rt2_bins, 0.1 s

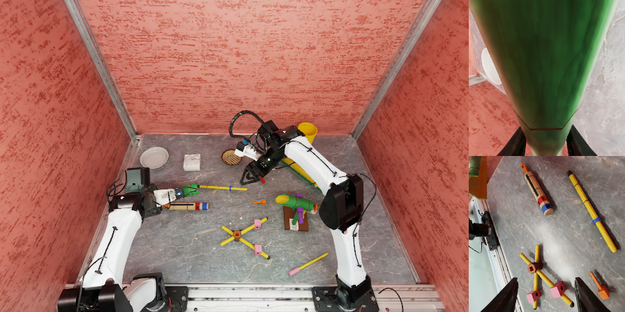R 351 11 177, -19 63 -76, 73 -43 -53, 54. L 287 340 145, 53 10 -84, -81 -25 -53, 40. Camera -116 61 883, 63 -1 -77, 0 -100 1

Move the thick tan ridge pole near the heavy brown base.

0 125 128 134 132 134 125 96 136 125 127 126 121 125 255
